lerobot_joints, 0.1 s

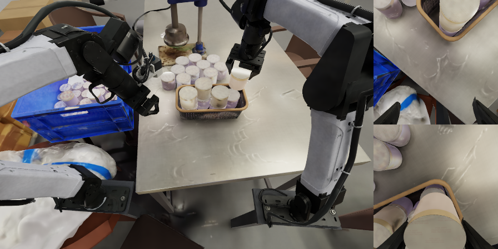R joints 22 122 119 -80 5 42, 411 -149 158, 15 -2 -99, -35 -94 -4, 65. L joints -27 75 65 -60 4 10, 250 160 173, 29 -22 -93, -62 -79 0, 91. Camera -80 -1 562, 55 6 -83, 6 -100 -3
{"right_j1.pos": 21.7, "right_j2.pos": 121.7, "right_j3.pos": 118.6, "right_j4.pos": -79.9, "right_j5.pos": 4.6, "right_j6.pos": 42.2, "right_grip.pos": 71, "left_j1.pos": -27.3, "left_j2.pos": 74.6, "left_j3.pos": 65.3, "left_j4.pos": -60.1, "left_j5.pos": 4.1, "left_j6.pos": 10.3, "left_grip.pos": 100}

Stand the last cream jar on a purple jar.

{"right_j1.pos": 22.2, "right_j2.pos": 122.8, "right_j3.pos": 117.2, "right_j4.pos": -79.7, "right_j5.pos": 5.6, "right_j6.pos": 42.5, "right_grip.pos": 53, "left_j1.pos": -27.3, "left_j2.pos": 74.6, "left_j3.pos": 65.3, "left_j4.pos": -60.1, "left_j5.pos": 4.1, "left_j6.pos": 10.3, "left_grip.pos": 100}
